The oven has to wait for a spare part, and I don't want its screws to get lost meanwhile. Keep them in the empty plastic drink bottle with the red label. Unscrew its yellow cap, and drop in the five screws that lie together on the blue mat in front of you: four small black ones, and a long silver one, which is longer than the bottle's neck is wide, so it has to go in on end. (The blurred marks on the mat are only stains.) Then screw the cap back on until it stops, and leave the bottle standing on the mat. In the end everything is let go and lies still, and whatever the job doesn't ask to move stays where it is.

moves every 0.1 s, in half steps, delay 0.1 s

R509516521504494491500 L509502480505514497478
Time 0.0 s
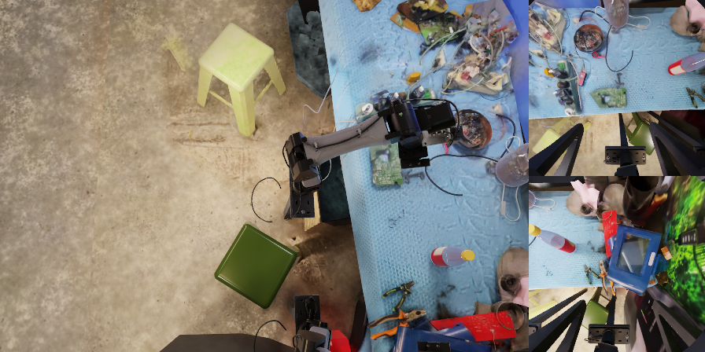C577 R603750183547588499500499400092 L604752320547588501502500400092

R519534540506488483500 L519506457512530495478
R527544558510482474500 L527506441516542492488
R538530571513478462500 L530502437521548489500
R549518571515478454500 L533498442522548485500
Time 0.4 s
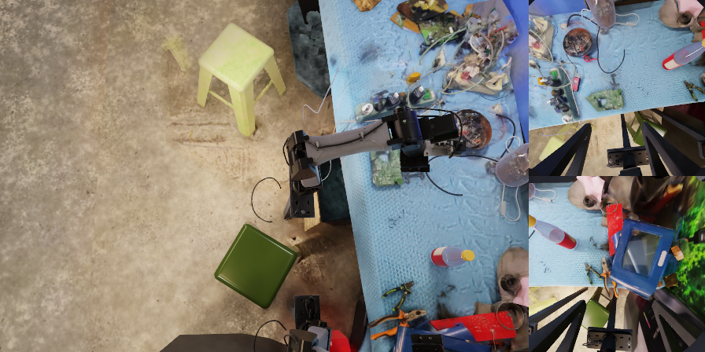C577 R604761189549587504507501400092 L607754311547588496485504401070

R553516570518478453500 L534498442523548483500
R555516571518478453500 L534498442523550483500
R556514573518476453500 L534498442523550483500
R558510576518476453500 L536498443523550483500
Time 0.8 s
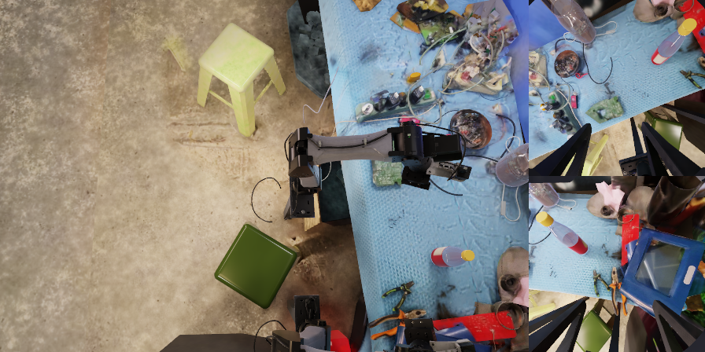C577 R607770197558580514516505401092 L610755302550586493464513408070

R558506576518476451500 L539504441524550485500
R556506573520476449500 L539506440524552485500
R554504573520476449500 L542508438524552487500
R554500573520476449500 L540508438522552487500
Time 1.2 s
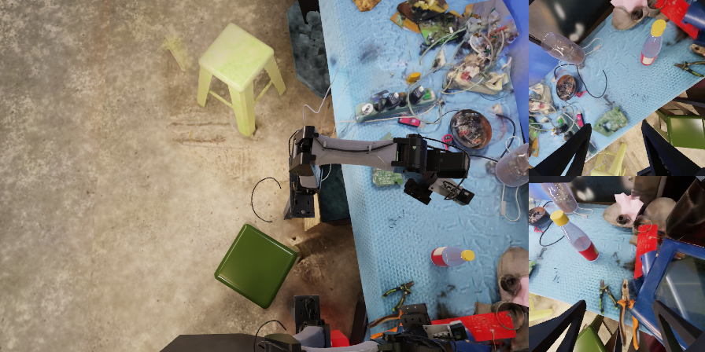C577 R613782208567569526528509405092 L615756291552584487440526424070

R555494577521474447500 L540506438522552485500
R556496575521474447500 L540502436523552483500
R556502575520474449500 L541500434521552482500
R554506573520474451500 L543500434521552482500
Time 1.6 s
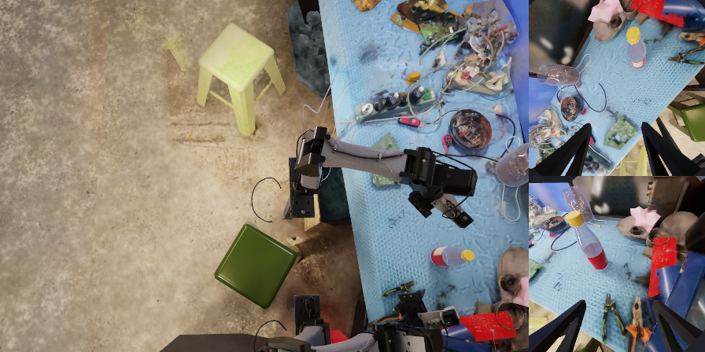C577 R618790217574556538540510409092 L619759281551584482424534445070

R552500574520472449500 L543496434521552482500
R552496572521472446500 L543490432519554480500
R551492572522472444500 L544486430520554478500
R549490571522472444500 L544488430517556479500
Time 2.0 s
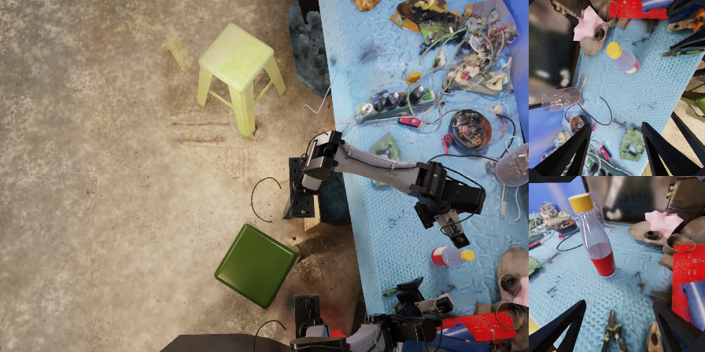C577 R624802226575545549550510414092 L624763272549584478415542469070

R547484569522472444500 L542490430517554481500
R534462554519478449500 L533486448512542484500
R528458546518480451500 L526488451510538486500
R525456543518480453500 L522488452507536487500
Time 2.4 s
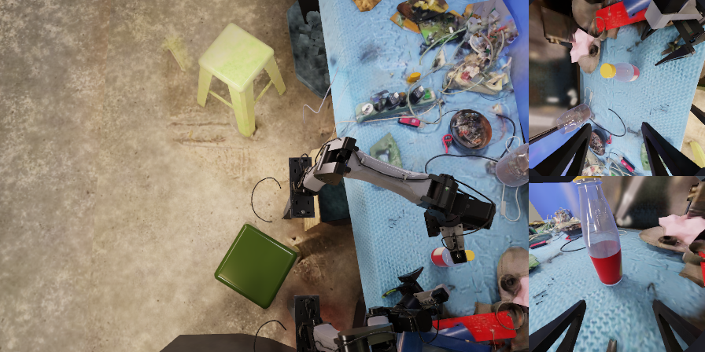C577 R629808231576533557558508419092 L628764266548584476413547489070

R521476542516480461500 L524490450505536487500
R518476537514482466500 L521490456502530490500
R517454531512486468500 L518492459502528490500
R512446526509488471500 L518490461502526490500
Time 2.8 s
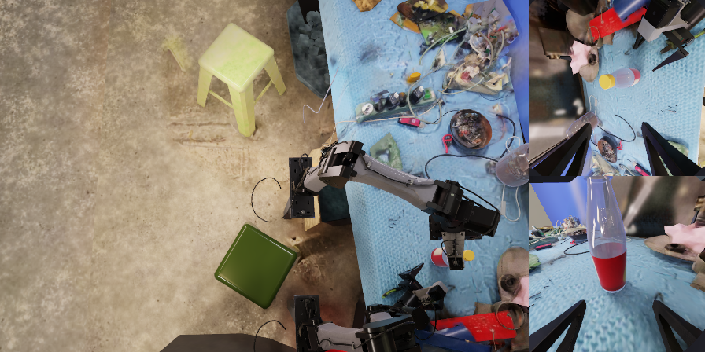C577 R632811235575521562563505422092 L631766261547584474414550504070

R507452520507490479500 L515490463500526492500
R504466519506490485500 L517492465500524492500
R502472517505492489500 L516492467499522494500
R502474517505492489500 L516492467499522494500
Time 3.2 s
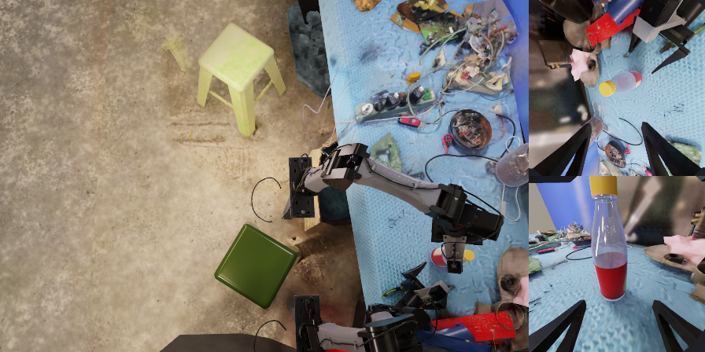C577 R633808236575516564564502423092 L633767259546584472415551513070

R503478515504494491500 L514492466499522494500
R500486508503496495500 L509490471498518493500
R499496504 L506488475497514495500
L506486477495510495500
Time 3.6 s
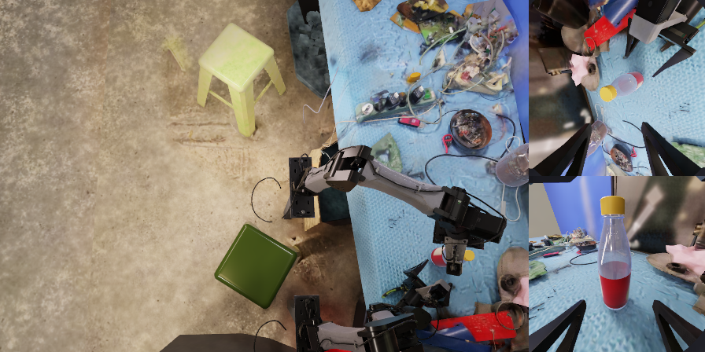C577 R633805238574511566567501425092 L634768257546584471417552519070

R500506500 L505486479495508497500
R500506500 L505486481495508497500
R500506500 L505486481495508497500
L502488482497506497500
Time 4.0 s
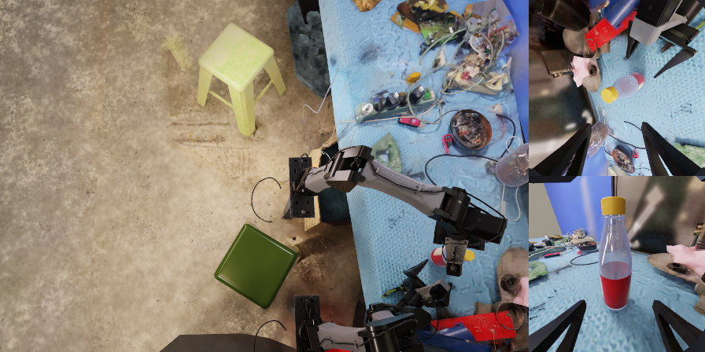C577 R633805238574512566567501425092 L634767256546583470417553520070

L501494488
L501498494
hold
hold
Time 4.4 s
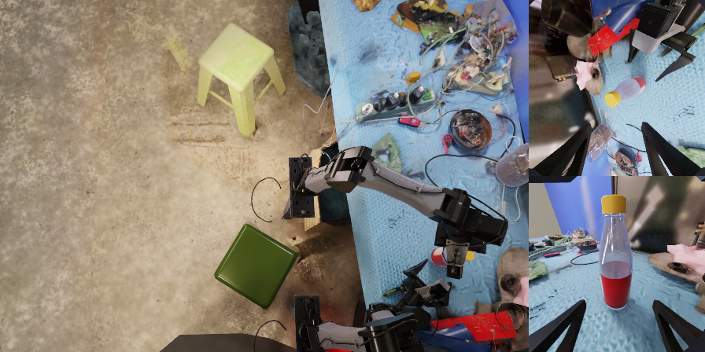C577 R633805238574512566567501426092 L634766254546583468418554521070

hold
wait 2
R519504515
R537508534500500498500
R547510544
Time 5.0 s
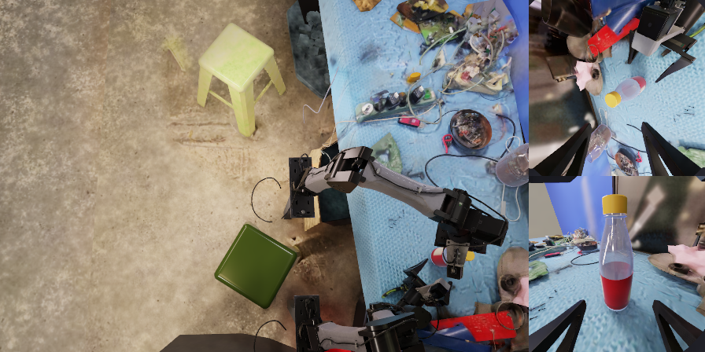C577 R635805241573510568568501427092 L634766254546583468418554521070

R546514538502504500500
R539514526501506502500
R529514509501508504500
R523514506499508504500
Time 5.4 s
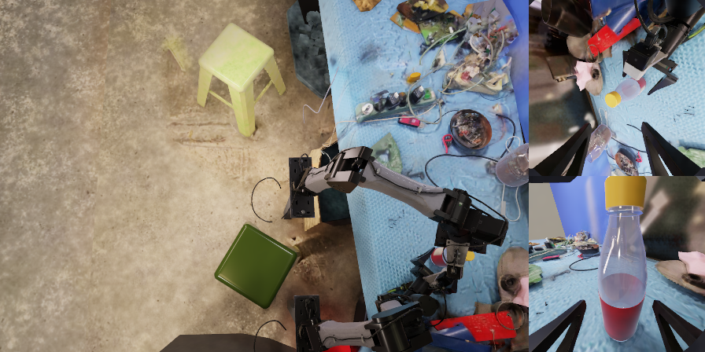C577 R641806248572508569569500428092 L634766254546583468418554521070

R521514505499508506500
R523516508499506506500
R521518507499506506500
R519520505498506508500
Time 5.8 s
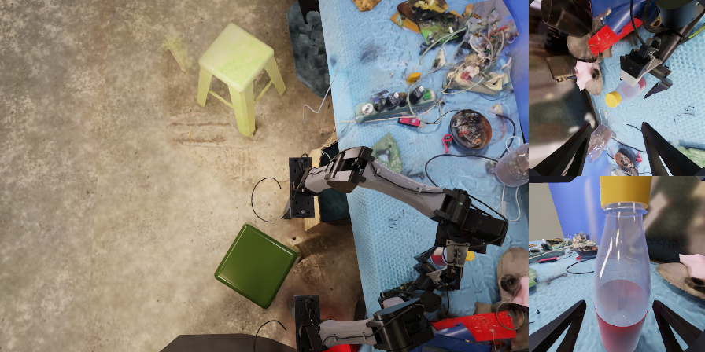C577 R643805249572506569569499427092 L634766254546583468418554521070

R517522504498506508500
R517520506498506508500
R516520504498506508500
R511518498498504508500
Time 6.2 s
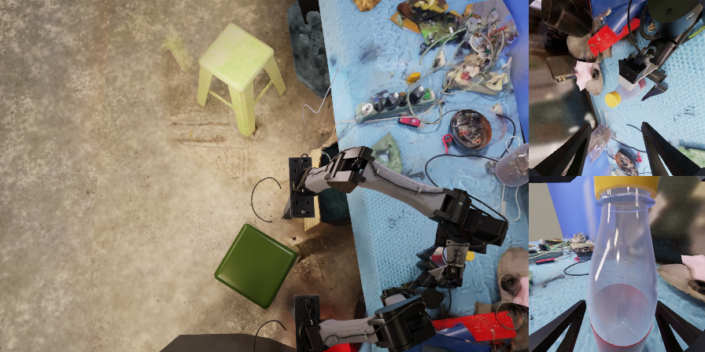C577 R645806252573506568569499427092 L634766254546583468418554521070

R507518496498504508500
R508518494498504508500
R506518493498504508500
R506516493498504508500
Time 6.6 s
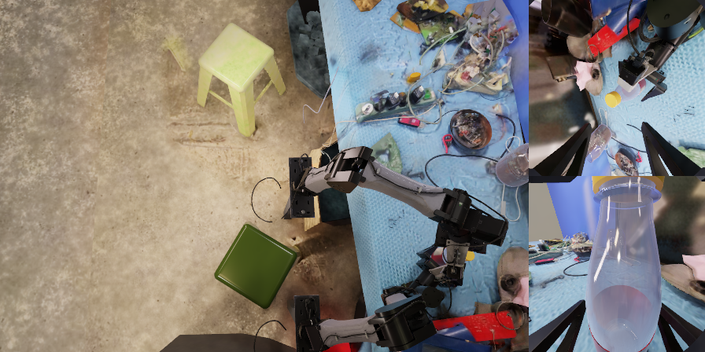C577 R646806252573506569569500427092 L634766254546583468418554521070

R506514493499504506500
R506510493499504504500
R503506495
R503502495
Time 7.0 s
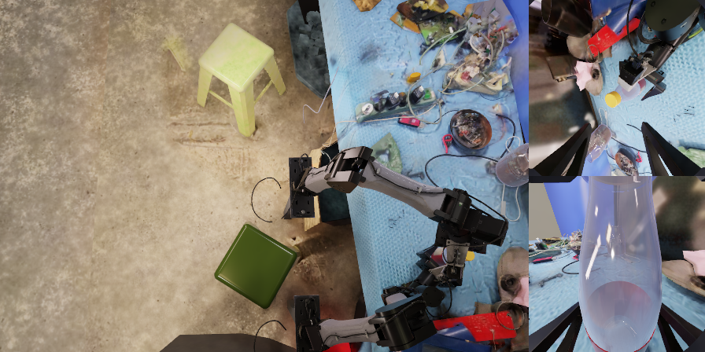C577 R646808252573509568568501427092 L634766254546583468418554521070

R501498496
hold
hold
R500498500500500500494
R500498500500500500494
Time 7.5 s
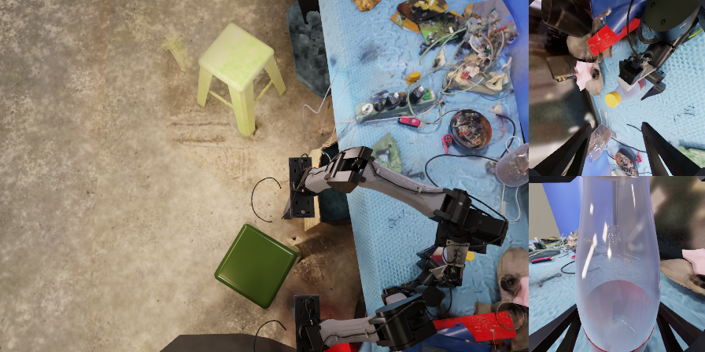C577 R646808251574509567567501426090 L634766254546583468418554521070

R500498500500500500488
R500498500500500500488
R500498500500500500488
R500498500500500500488
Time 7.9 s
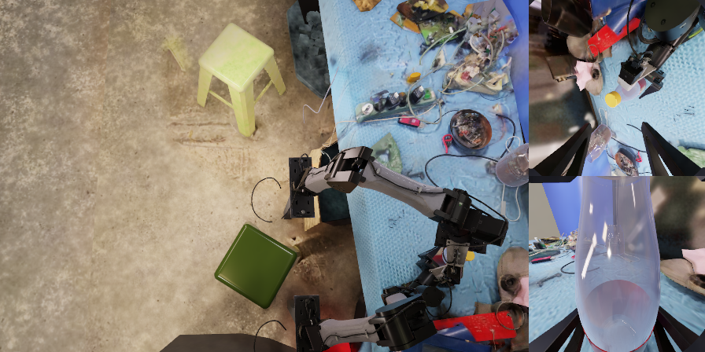C577 R646808251574509567567501426074 L634766254546583468418554521070

R500498500500500500488
R500498500500500498488
R500496500500500498488
R500496500500500498488
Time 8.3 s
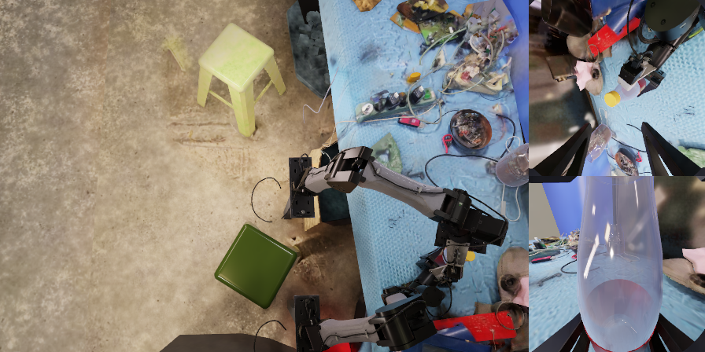C577 R646808251573509567567502426061 L634766254546583468418554521070

R500496500500500498488
R500498500500500498494
R500496500500500498494
R505478495492496490494
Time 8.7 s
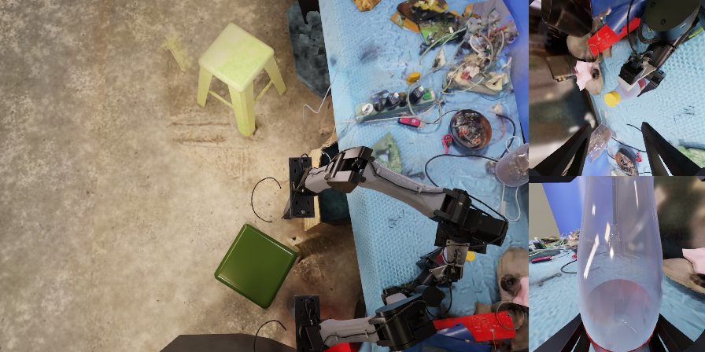C577 R646808251573509567567502426060 L634766254546583468418554521070

R509460490484492482504
R514454485476488472500
R522448477470484464500
R527448474468482455500
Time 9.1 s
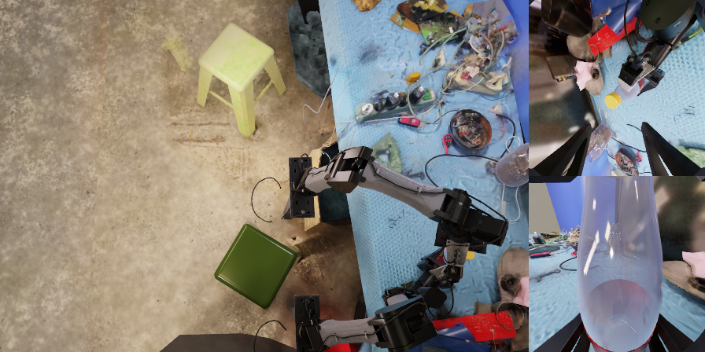C577 R648808249573511568569492428060 L634766254546583468418554521070

R526448477465478450500
R520452484467474451500
R514456491470474454500
R507464496474476461500
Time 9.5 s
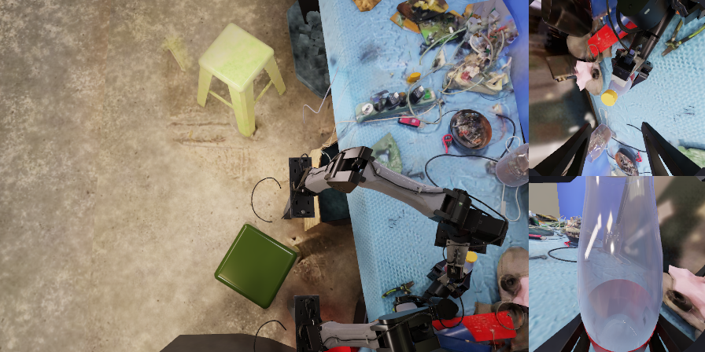C577 R653806244571510570570472434060 L634766254546583468418554521070

R500472502480480471500
R499480504483480475500
R502480500483482475500
R507480496484482473500
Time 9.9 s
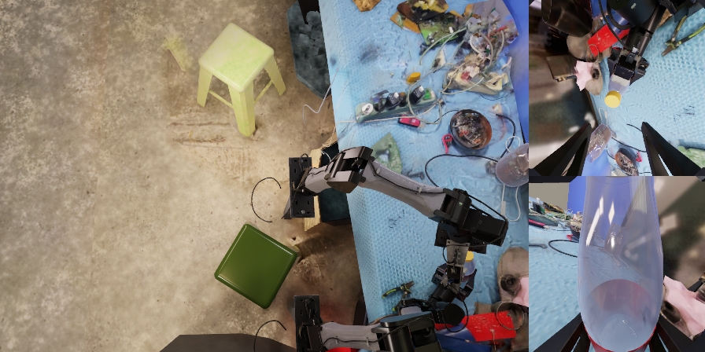C577 R654804243567509574570458442060 L634766254546583468418554521070

R508484492484482473500
R505490495487484478500
R500496500491486486500
R495498505494488492500
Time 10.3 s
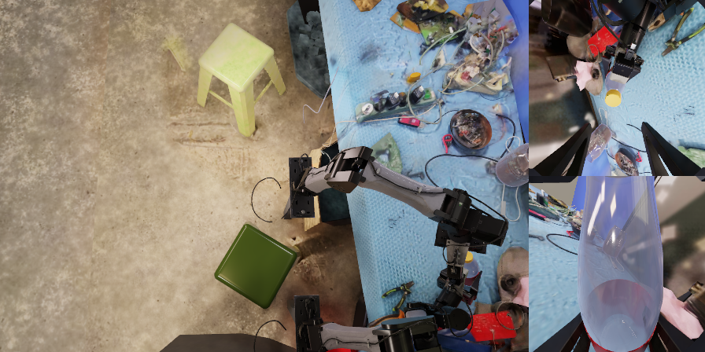C577 R656802241565508576567447448060 L634766254546583468418554521070

R492498506495490495500
R495494505497490495500
R495492505499492494500
R497490503499494494500
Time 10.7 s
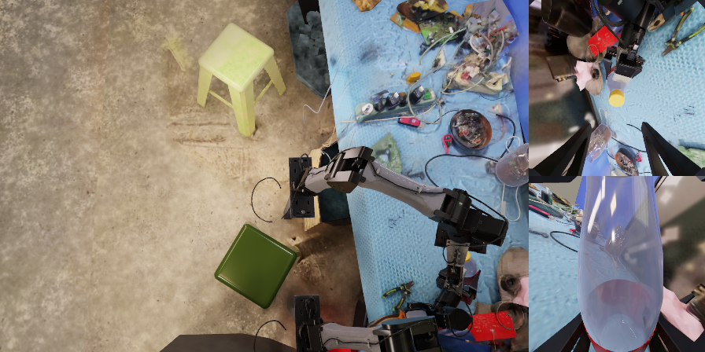C577 R656803242563509577568446451060 L634766254546583468418554521070

R500492502499496496500
R500494500
R502496500
R500498498
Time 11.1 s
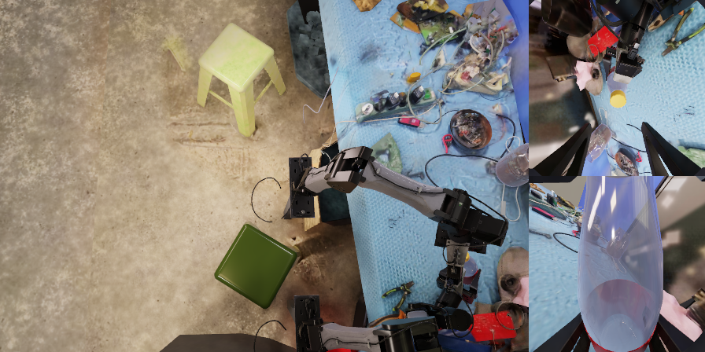C577 R655802242561508579568444452060 L634766254546583468418554521070

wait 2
L507516489
L514530483500502500500
L520542478
L513546480
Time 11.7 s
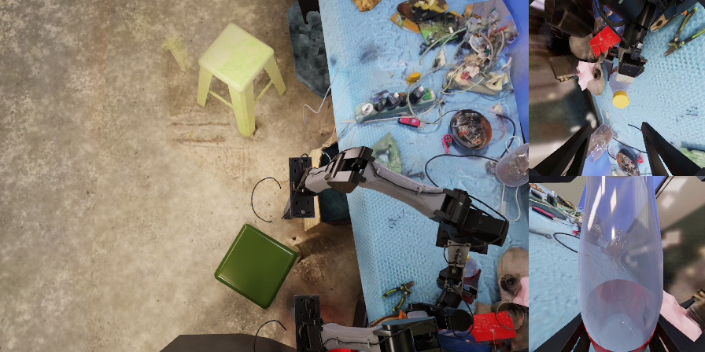C577 R655802242561508579568444452060 L636766253548581467420556521070

L509550481503502503500
L506548485
L508548485
L508550485
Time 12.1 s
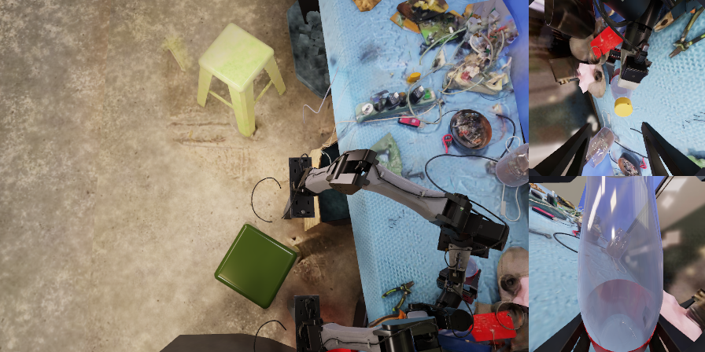C577 R655802242561508579568444452060 L638769251548581467420557522070

L505550487503502505500
L503548488503502505500
L503546488503502505500
L503544488503502505500
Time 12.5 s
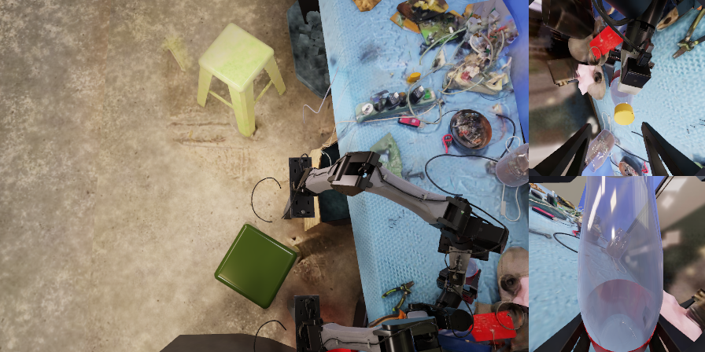C577 R655802242561508579568444452060 L639772249549581466421557522070

L500540492503502505500
L497538495504502507500
L495534497504500507500
L495532497504500507500
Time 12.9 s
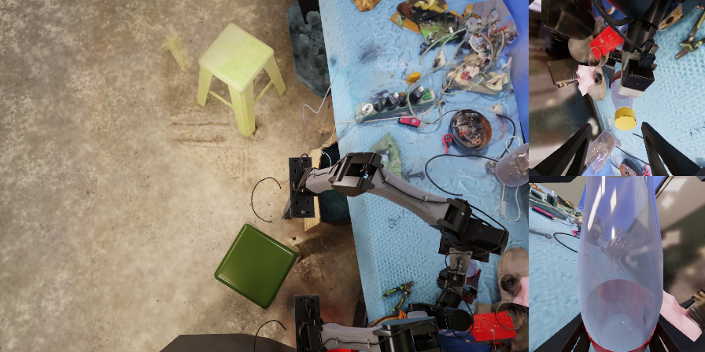C577 R655802242561508579568444452060 L640773249549581466421557522070

L495530497504500507500
L495530497502500507500
L494526499503500505500
L494520501
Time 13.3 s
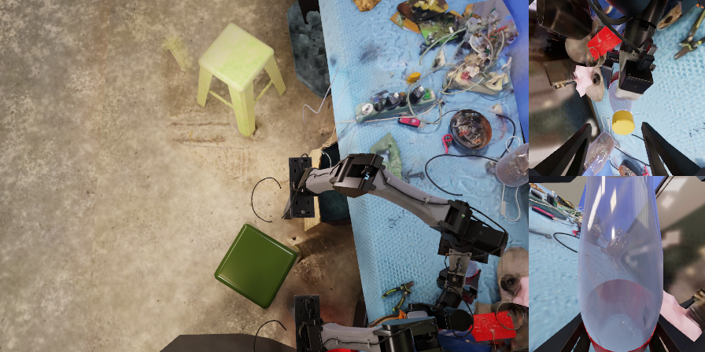C577 R655802242561508579568444452060 L640775248548582467420556523070

L498510501
hold
hold
hold
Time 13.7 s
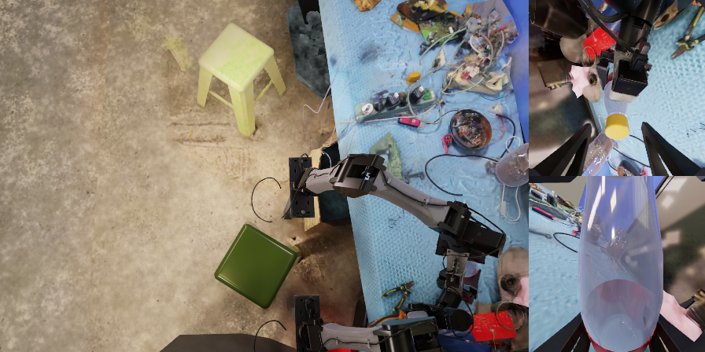C577 R655802242561508579568444452060 L639777248547582468420555524070

hold
hold
L500500500500500500494
L500502502500500500494
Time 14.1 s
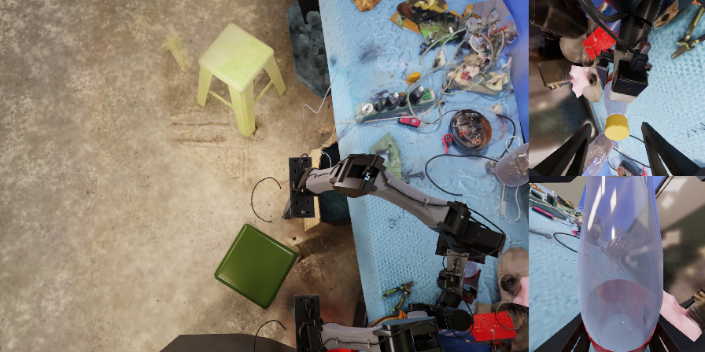C577 R655802242561508579568444452060 L639777248547582468420555524067

L500502502500500500488
L500502502500500500488
L500498500500500500488
L500496500500500500488
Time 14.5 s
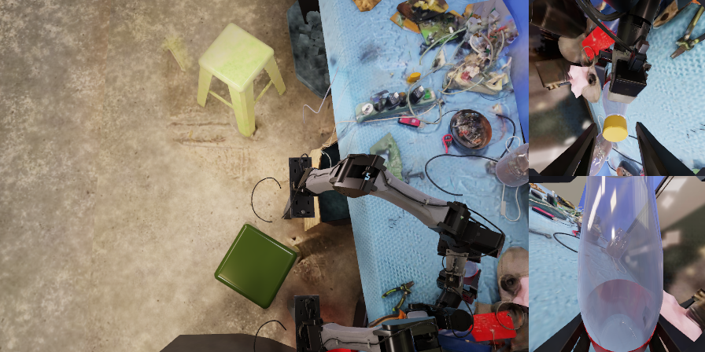C577 R655802242561508579568444452060 L639778248546583468420554524051

L500496500500500500488
L500496500500500500488
L500496500500500500488
L500496500500500500488
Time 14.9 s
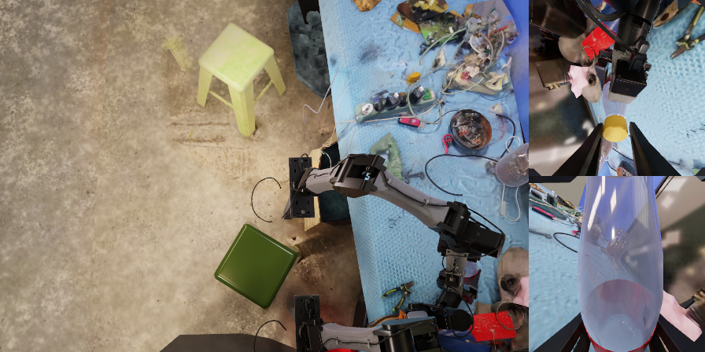C577 R655802242561508579568444452060 L639778248546583468420554524033

L500496500500500500488
L500498500500500500488
L500496500500500500488
L500496500500500500494
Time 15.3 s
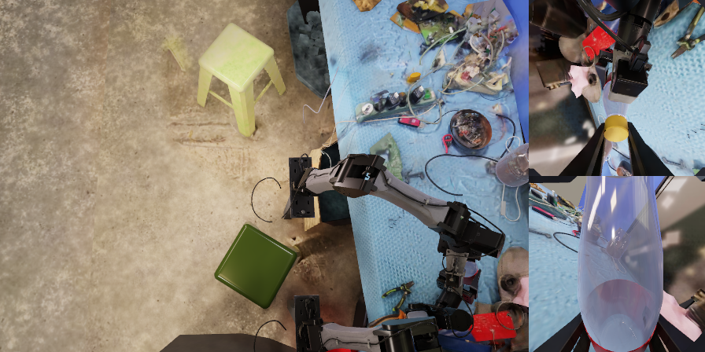C577 R655802242561508579568444453060 L639778248547582468420555524030

L500496500500500500494
L500498500477462517494
L500496500455422532504
L500496500435390546500
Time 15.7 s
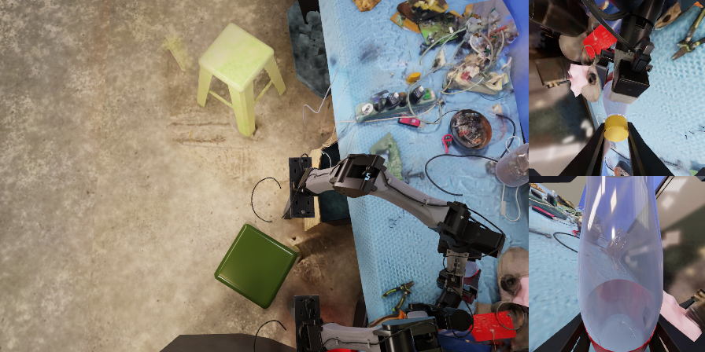C577 R655802242561508579568444453060 L639778248546583468417553516030

L500498500426372552500
L500498500421364555500
L500498500418360556500
L500496500418358558500
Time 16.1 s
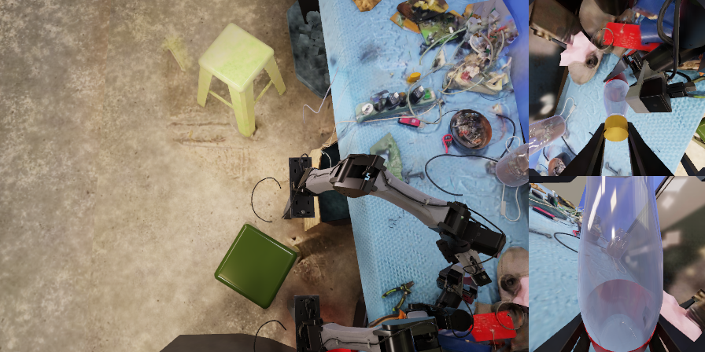C577 R655802242561508579568444453060 L639778248546583468417528451030

L502496500416358558500
L500482502437396538500
L497468503456436520500
R499496504 L490444506473466502500
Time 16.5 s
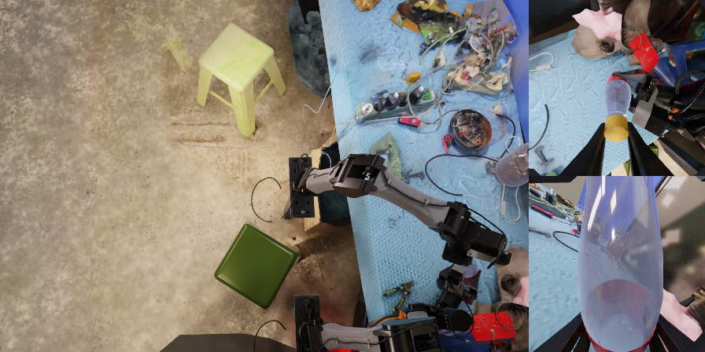C577 R656803241562509578568445452060 L639778248546583468462486408030

R499494504 L487422509480482491500
R499494504 L486424507484492488500
R499494504 L490430508487496487500
R499496504 L495444505491498487500
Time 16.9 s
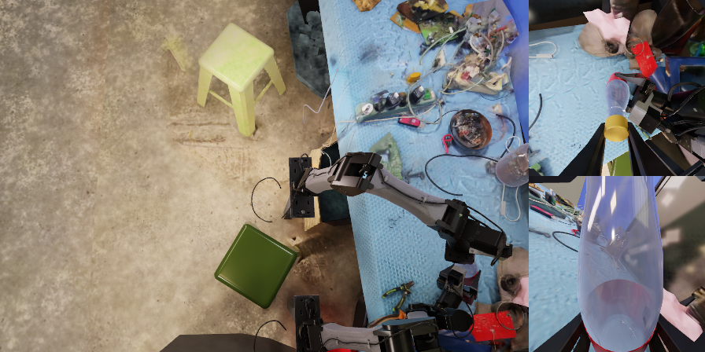C577 R656803241562508578568445452060 L638773249548581467469481407030

R499496504 L496458501492498490500
R499496504 L498462501492498490500
L497462503492498490500
L498464501494500490500
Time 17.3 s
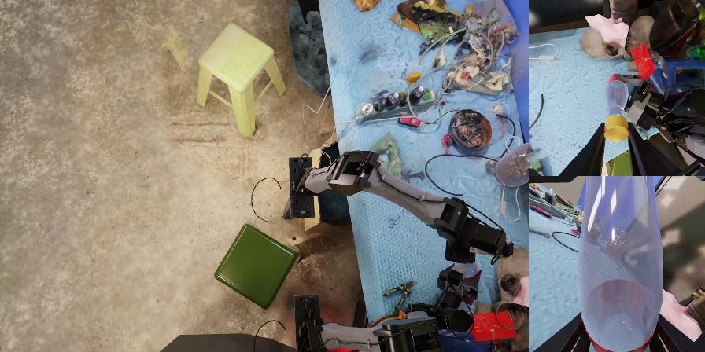C577 R656802241562508578568445452060 L638772249549580467469480407030

L500476500496500493500
L502492499
L505504497
L502506499
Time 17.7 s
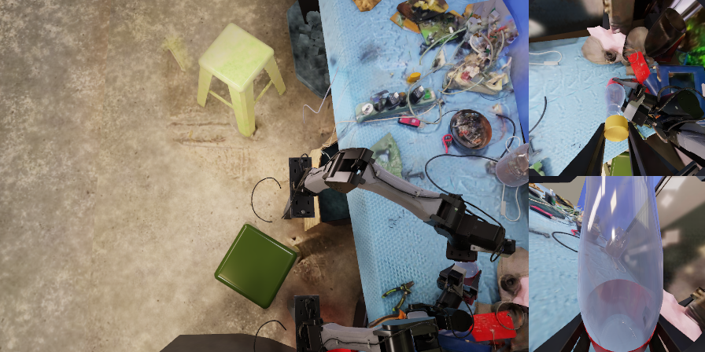C577 R656802241562508578568445452060 L637767249552578465469479407030

L500508498
L500508498
L500508500
L500510500
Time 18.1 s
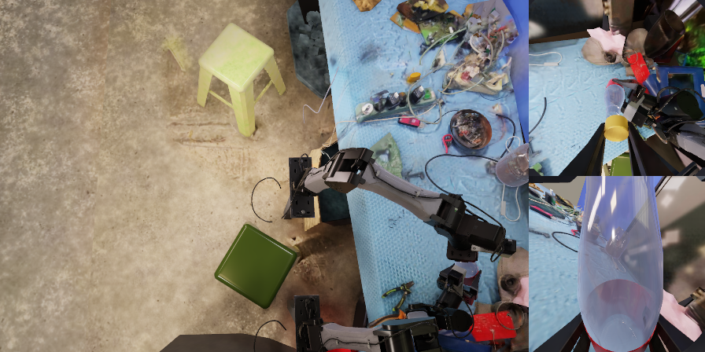C577 R656802241562508578568445452060 L638767249553577465469479407030

L500510500
L500508500
L500506500
L500506500
L500506498
L500504498
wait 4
L497508528
L494512558
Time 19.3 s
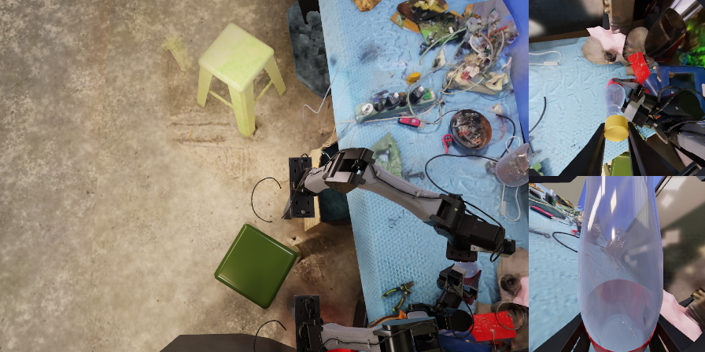C577 R656802241562508578568445452060 L638768249552578465469479407030

L490512586
L491486570
L489476561502498499500
L486486556506494508500
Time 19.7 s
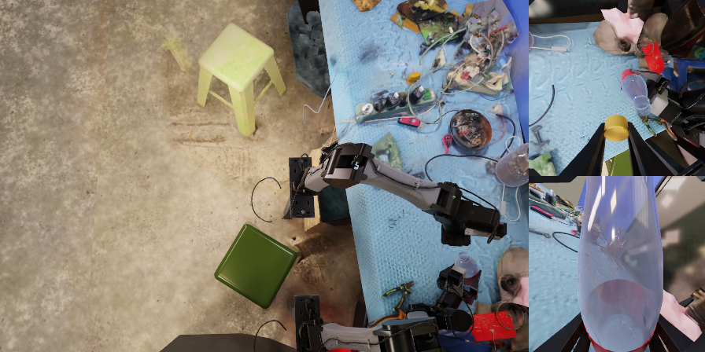C577 R656802241562508578568445452060 L637774260549581468474478406030

L483498553507494514500
L481520563511488523500
L481536561512484528500
L482538547512488526500
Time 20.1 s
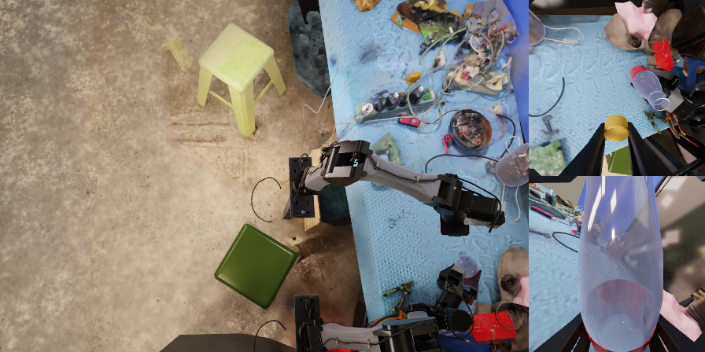C577 R656802241562508578568445452060 L636776269545585473482479404030

L485558546513484530500
L485570546516478535500
L488560540515480530500
L489568538517476531500
